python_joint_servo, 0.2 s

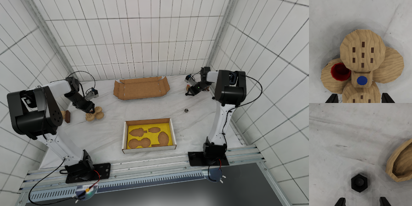R joints -7 119 85 -35 -22 -43, 470 -346 37, 41 29 -86, 56 -83 -1, 37. L joints 12 101 73 -54 8 43, 346 355 72, 16 -10 -98, -53 -85 0, 46. Camera -164 -1 675, 66 -7 -75, -11 -99 0
right.servo_j([-0.123, 2.075, 1.478, -0.604, -0.383, -0.745])
right.gripper.move(0.037)
left.servo_j([0.211, 1.763, 1.273, -0.939, 0.134, 0.755])
left.gripper.move(0.046)

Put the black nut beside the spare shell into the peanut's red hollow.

right.servo_j([-0.112, 2.105, 1.485, -0.580, -0.401, -0.765])
right.gripper.move(0.038)
left.servo_j([0.202, 1.789, 1.228, -0.867, 0.144, 0.763])
